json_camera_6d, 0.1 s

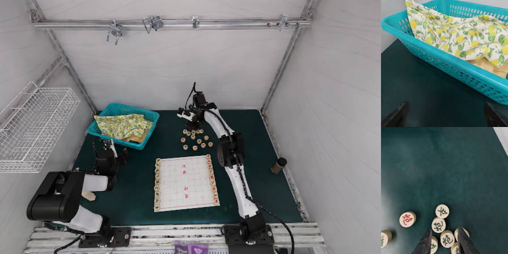R -13 -8 1047, -49 33 80, 36 -76 54, 32. L -391 130 926, -23 -40 89, 97 -20 16, 93. Camera 872, 0 -64 -77
{"right": {"position": [-0.013, -0.008, 1.047], "rotation": [-0.789, -0.559, -0.254, 0.364, -0.759, 0.541], "gripper": 0.032}, "left": {"position": [-0.391, 0.130, 0.926], "rotation": [-0.115, -0.894, -0.433, 0.966, -0.201, 0.160], "gripper": 0.093}}

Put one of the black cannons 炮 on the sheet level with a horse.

{"right": {"position": [-0.014, 0.007, 1.060], "rotation": [-0.800, -0.557, -0.225, 0.356, -0.741, 0.569], "gripper": 0.033}, "left": {"position": [-0.391, 0.130, 0.926], "rotation": [-0.113, -0.894, -0.433, 0.967, -0.200, 0.160], "gripper": 0.093}}
